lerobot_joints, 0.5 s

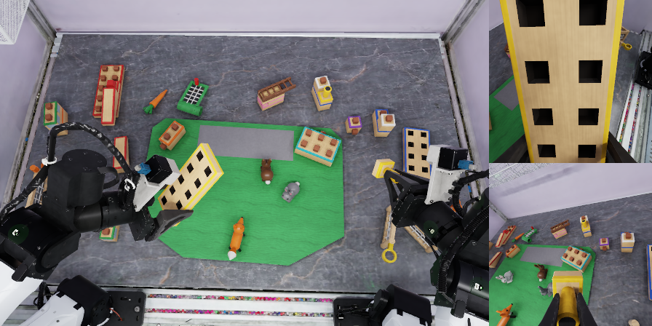R joints -21 34 40 -40 -40 -1, 235 -276 234, 83 37 -42, 23 -90 -36, 16. L joints -28 48 49 -41 30 17, 186 107 229, 34 -75 -57, -88 -47 9, 63. Camera -1 -28 863, 38 3 -93, 3 -100 -2
{"right_j1.pos": -20.9, "right_j2.pos": 34.3, "right_j3.pos": 40.0, "right_j4.pos": -39.5, "right_j5.pos": -40.0, "right_j6.pos": -0.5, "right_grip.pos": 18, "left_j1.pos": -28.1, "left_j2.pos": 48.2, "left_j3.pos": 48.6, "left_j4.pos": -41.2, "left_j5.pos": 29.6, "left_j6.pos": 17.1, "left_grip.pos": 69}

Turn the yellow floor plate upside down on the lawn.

{"right_j1.pos": -27.5, "right_j2.pos": 70.0, "right_j3.pos": 69.2, "right_j4.pos": -65.3, "right_j5.pos": -12.1, "right_j6.pos": -25.9, "right_grip.pos": 0, "left_j1.pos": -27.4, "left_j2.pos": 66.0, "left_j3.pos": 53.9, "left_j4.pos": -55.4, "left_j5.pos": 2.2, "left_j6.pos": -18.8, "left_grip.pos": 25}
